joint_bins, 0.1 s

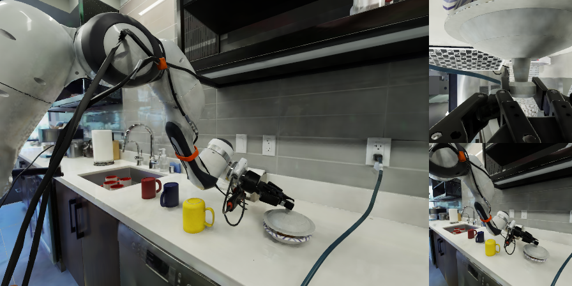R joints -23 31 22 -107 -97 110 134, 673 -241 112, 25 -89 -37, 96 27 0, 33. Camera 109 -429 359, 73 67 -9, 68 -74 0

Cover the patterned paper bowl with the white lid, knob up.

128 129 128 128 128 128 129 0
